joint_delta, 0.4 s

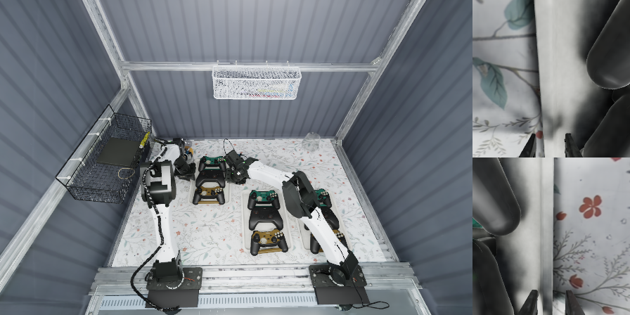R joints 43 145 121 -39 2 46, 438 95 19, 34 28 -90, -2 -95 -31, 23. L joints 5 133 105 -62 12 6, 445 304 24, 1 -21 -98, -2 -98 21, 24. Camera -118 78 867, 64 -1 -77, -2 -100 0

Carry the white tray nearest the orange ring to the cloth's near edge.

R499502489518499499501 L500512499506500500500
